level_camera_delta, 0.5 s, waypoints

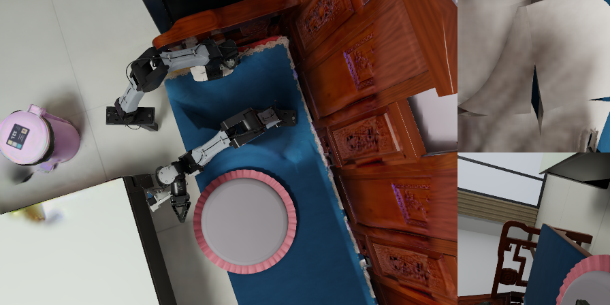R -176 1104 -192, 8 9 -99, -27 96 7, 54. L -72 1303 414, -4 100 7, 23 8 -97, 62. Camera 1319, 0 100 4, 100 0 0

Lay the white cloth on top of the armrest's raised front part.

R500500500500500500501 L501491497500500500496
